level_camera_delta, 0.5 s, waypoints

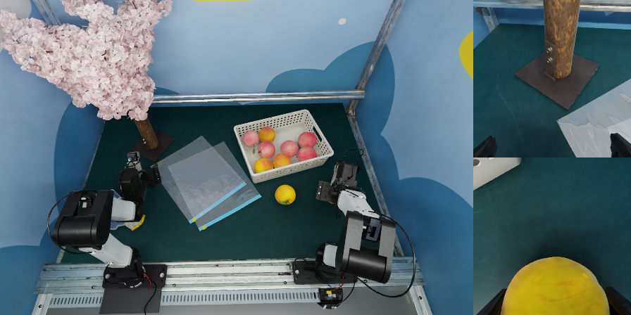R 341 926 469, 15 87 48, 97 -2 -26, 79. L -371 890 562, -14 38 91, 99 1 15, 91. Camera 966, -1 83 56, 100 2 0

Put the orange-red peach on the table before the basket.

R498499506505499501513 L500500500
